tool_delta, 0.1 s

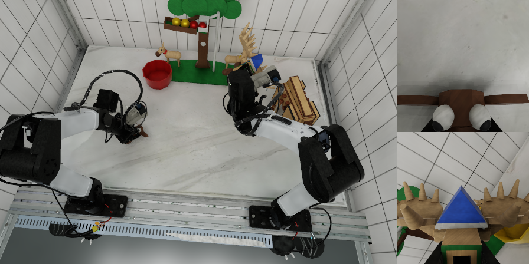R 169 608 568, 29 17 94, 50 81 -30, 31. L -243 819 444, 32 91 27, 65 0 -76, 41. Camera 847, 1 88 48, 100 -1 0

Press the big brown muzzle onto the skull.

R491495498504496497469 L504500490500499500459
